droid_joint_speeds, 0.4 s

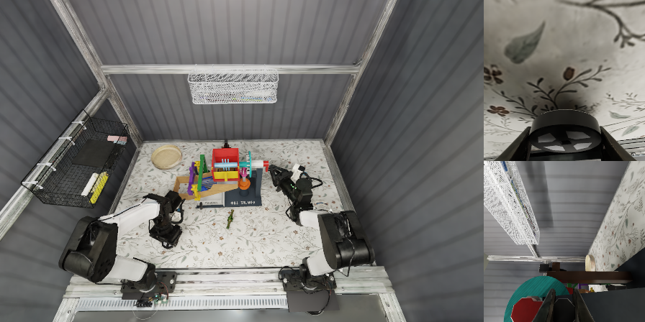R joints 5 86 26 61 -23 89, 396 -189 200, 86 50 0, 0 0 -100, 16. L joints -18 85 41 -62 0 2, 145 259 26, -24 8 -97, -34 -94 1, 61. Camera -119 -55 894, 63 0 -78, -1 -100 -1

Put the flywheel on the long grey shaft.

[0.00, 0.00, 0.00, 0.00, 0.00, 0.00, 1.00, 0.11, -0.36, 0.21, -0.17, 0.17, 0.45, 0.77]
